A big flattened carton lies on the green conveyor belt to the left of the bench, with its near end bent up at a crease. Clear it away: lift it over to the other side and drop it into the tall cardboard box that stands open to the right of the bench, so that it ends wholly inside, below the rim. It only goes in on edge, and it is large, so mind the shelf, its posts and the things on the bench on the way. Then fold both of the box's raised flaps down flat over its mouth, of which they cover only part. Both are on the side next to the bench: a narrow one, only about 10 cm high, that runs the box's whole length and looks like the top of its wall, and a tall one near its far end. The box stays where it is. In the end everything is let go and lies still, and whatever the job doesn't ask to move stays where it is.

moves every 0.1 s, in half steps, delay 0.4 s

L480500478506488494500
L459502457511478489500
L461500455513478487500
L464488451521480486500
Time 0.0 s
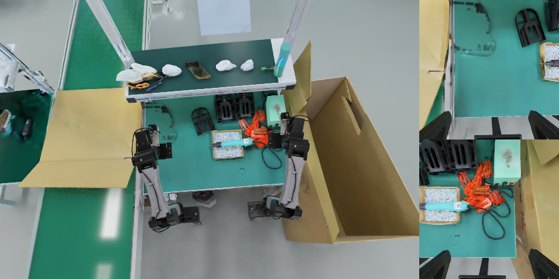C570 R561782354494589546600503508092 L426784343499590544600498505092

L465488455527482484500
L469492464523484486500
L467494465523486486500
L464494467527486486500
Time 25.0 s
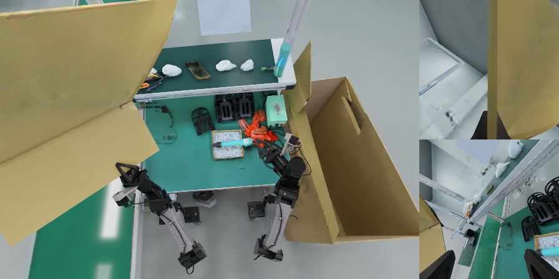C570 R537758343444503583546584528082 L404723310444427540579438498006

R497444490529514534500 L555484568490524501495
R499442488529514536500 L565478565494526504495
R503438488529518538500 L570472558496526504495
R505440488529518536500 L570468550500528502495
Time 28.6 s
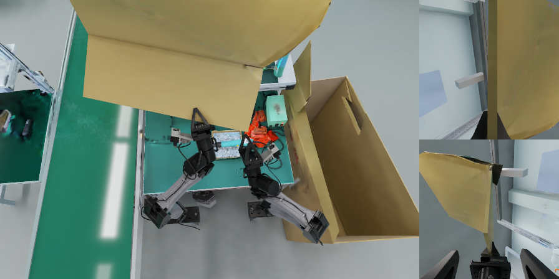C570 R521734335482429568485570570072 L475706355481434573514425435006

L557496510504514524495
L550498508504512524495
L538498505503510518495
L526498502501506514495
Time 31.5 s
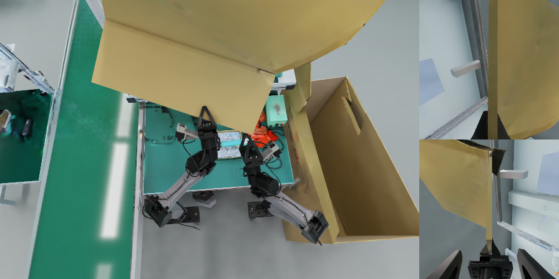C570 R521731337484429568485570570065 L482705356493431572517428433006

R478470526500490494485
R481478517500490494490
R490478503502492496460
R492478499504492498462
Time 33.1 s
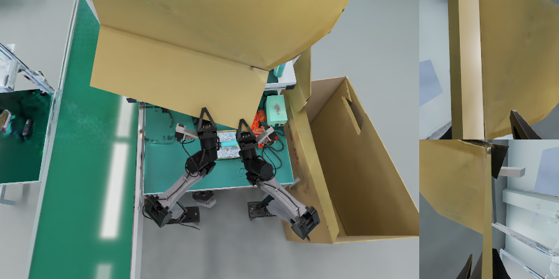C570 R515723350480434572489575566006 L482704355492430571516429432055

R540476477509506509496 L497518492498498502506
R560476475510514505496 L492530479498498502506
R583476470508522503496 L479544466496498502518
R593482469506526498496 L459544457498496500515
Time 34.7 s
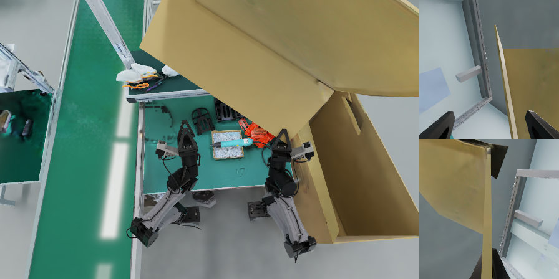C570 R550709334506421560512561579005 L464712343496432573519427434087

R561524511480524498496 L464564527466508523500
R574520504480528502496 L458564519466510523500
R577518496481528507496 L459560511466514521500
R566516497481522509496 L463554511468514520500
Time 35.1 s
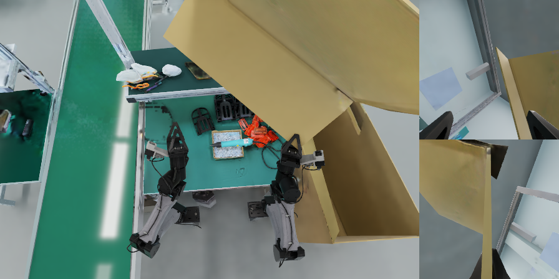C570 R559709329513420559524560576005 L456715343503439579527424440089

R569516493481520511496 L467552508468516520500
R575516492481522513496 L470542500472520520500
R573518496483520515496 L473530492479518516500
R579520496483520519496 L475526490479518518500
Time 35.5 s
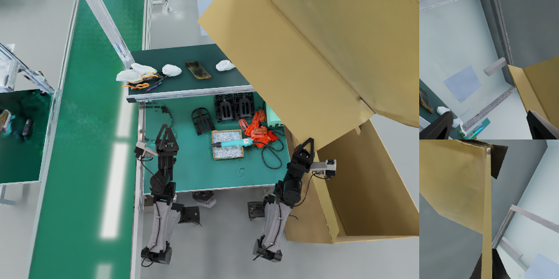C570 R571707324523421556542560568005 L445723345508452587537420453089

R591520495480522521496 L477524488478520520500
R592522497480520523496 L477516488483516519500
R611528496480522527496 L474524494480514521500
R623534495482522531496 L472534502476514520500
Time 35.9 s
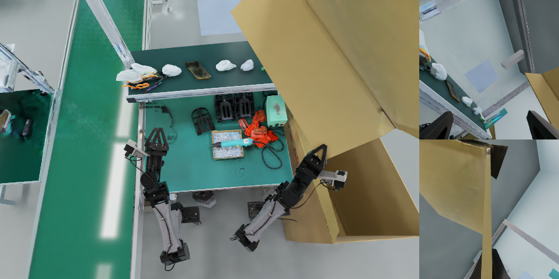C570 R579704318531422554555561557005 L436731346514467593544418464089

R615534495484520529496 L472530502480510521500
R622532483484524529496 L468532500478508524500
R622532475482528527496 L468536498478508528500
R604528476484524523496 L472528498482504525500
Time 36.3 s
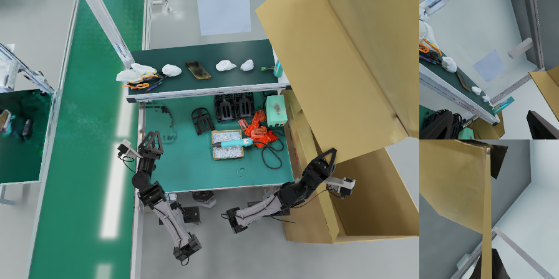C570 R586702313538425555564564543005 L432735344523479595550419470089

R608534472482526523496 L470538500480504527500
R615542471476530520496 L470548500476506528500
R619548465469534518496 L466546499476502528500
R623558463467536517496 L472548500478502524500
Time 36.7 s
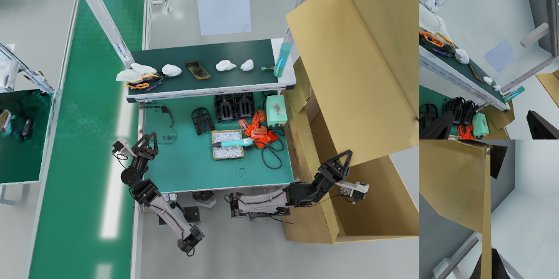C570 R599702311548434558568570523005 L426740344529494596558422478089

R619572463464532519496 L484542499483500515500
R613578465463530517496 L488532497489498509500
R599582461461528517496 L492514493495496508500
R589582461463526515496 L490504495500496506500
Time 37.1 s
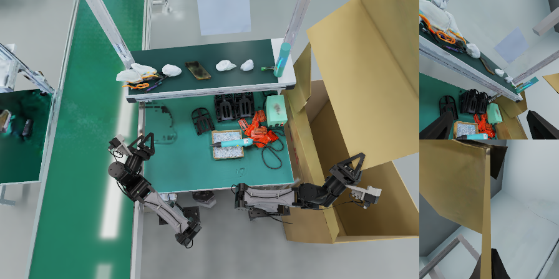C570 R608704308555445563570571502005 L422744345532508594566427484089

R573568465477522516496 L490500497500496506500
R565566465481518517496 L488496497502496506500
R555558466485516515496 L490496499502496504500
R555556464487516513496 L492500501
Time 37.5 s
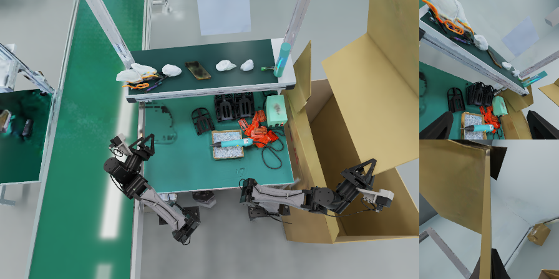C570 R618711306560459568570569480005 L422749345533514593567427487089

R557556464491516515496 L496502504
R557552466497516518496 L496502504
R555548464500518520496 L496502504
R553546464502518520496 L496502504
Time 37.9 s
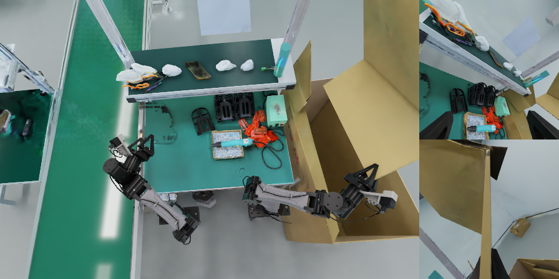C570 R622717304562470572570563466005 L421748345532514594569429487089

R553546464504518520496 L496502502
R555548464504516522496 L496502502
R555546464506516523496 L496502502
R553542466510516523496 L496502502
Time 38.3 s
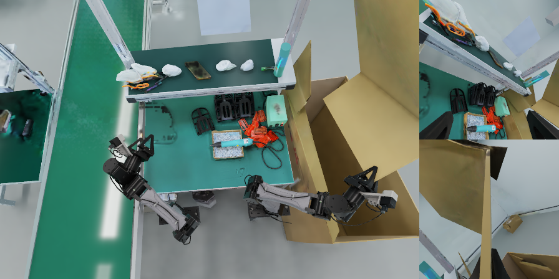C570 R623721303562476575571557459005 L421748345532514594569429487089

R549536468512516523496 L496502502
R546534469514516523496 L496504502
R546532471516516523496 L496504502
R546532471516516523496 L496504502
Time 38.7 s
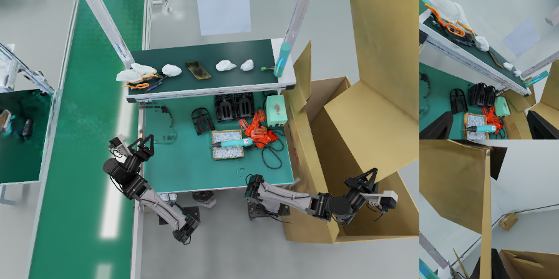C570 R624722302562479575571554456005 L421748345532514594569429487089

R544530471516516521496
R540524473515516519496
R532518478513514513496
R521512484509512509496
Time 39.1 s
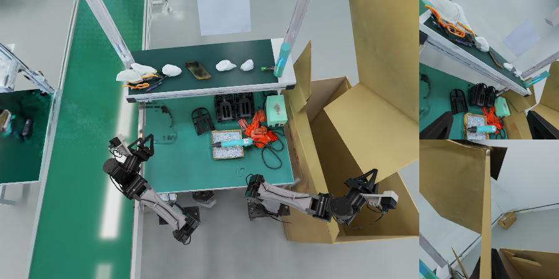C570 R624724301563480575571555455005 L421748345532514594569429487089

R511508491504506504496
R504506496
R500504502
R496502504
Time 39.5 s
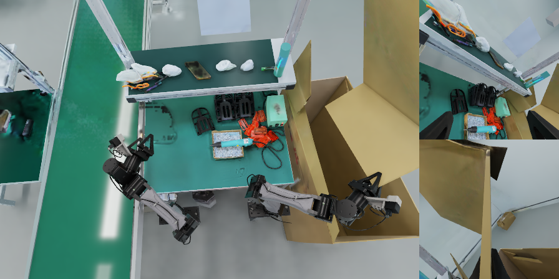C570 R629726299568482571564562455005 L420748345531514594569429487089

R496500504
R496498504
R496496504
R496496504
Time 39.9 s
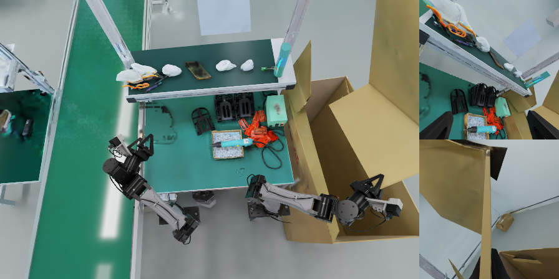C570 R630727297570482569561565454005 L420748345531514594569429487089

R496496504
R494496504
R494496504
R494496504
R496496504
R498496502
hold
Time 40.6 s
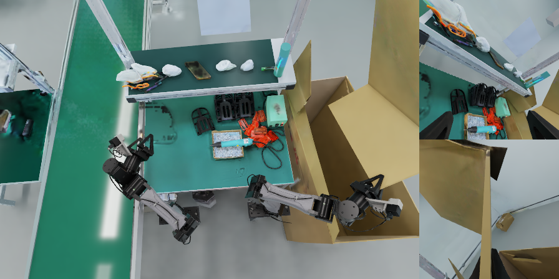C570 R630728297570482569561565455005 L420748345531514594569429488089

hold
hold
hold
R503508492494502498496
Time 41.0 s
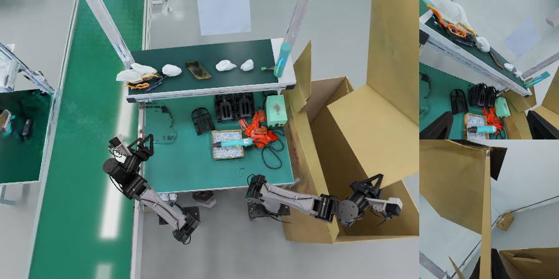C570 R630727298569482570562564455005 L420748345531514594569429488089

R507518485488502497496
R516542469476504496496
R523564458466504497496
R521558467472500502496
R519566467471498506496
R513566467469496506496
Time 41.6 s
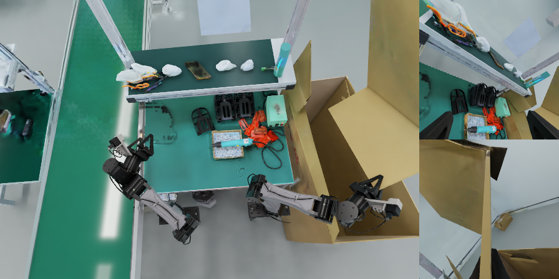C570 R630728296570483570563561452005 L420748345531514594569429488089

R504552474474494504496
R506560472473494506496
R508570473473494508496
R508580471471492510496
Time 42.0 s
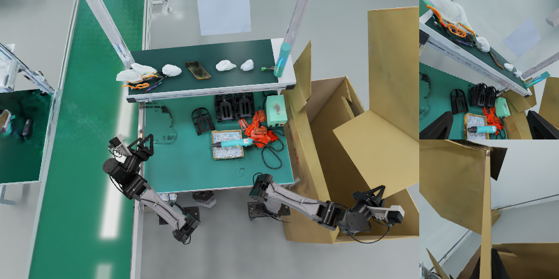C570 R635736289572493568562552440005 L420748345531514594569429488089

R508588469471492510496
R504578480477490510496
R503580488477490508496
R502578494476490504496
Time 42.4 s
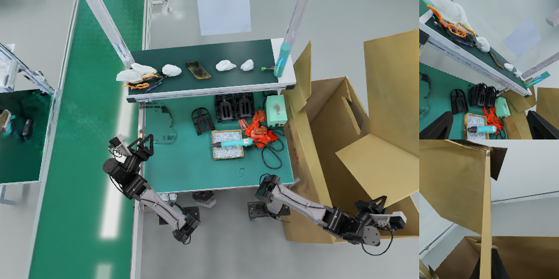C570 R639744281576504565559541430005 L420748345531514594569429488089

R500568498478488502496
R502572504478484500496
R503582512480482502496
R501582518484480503496
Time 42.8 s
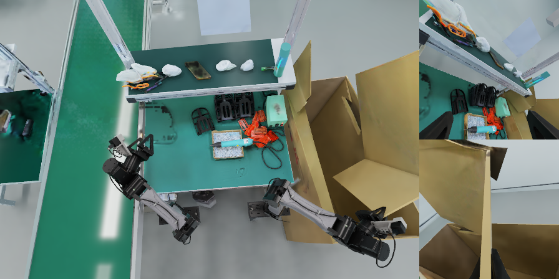C570 R643757274577518562555531423006 L420748345531514594569429488089

R500590528486478505496
R499594540488474505496
R498588548490472505496
R498586550492470503496
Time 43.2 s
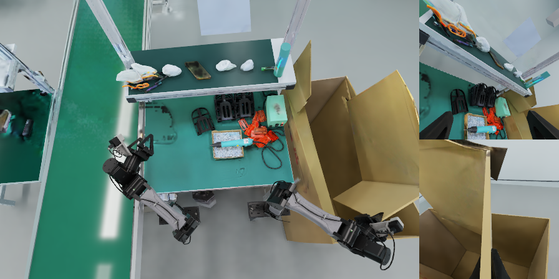C570 R646768270577529557555516418006 L420748345531514594569429488089

R500582548490470501496
R500576546490472499496
R500570546492474497496
R501560544494474498496
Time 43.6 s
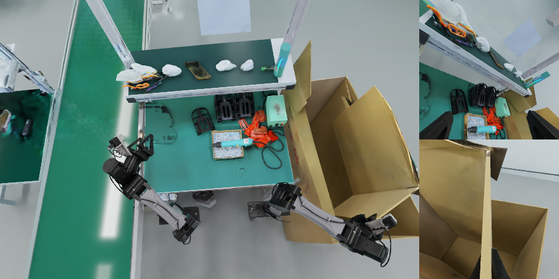C570 R648783270573540555558507419005 L420748345531514594569429488089

R497536540500478496496
R495514536506480496496
R491500535512484497540
R491494537516484497540
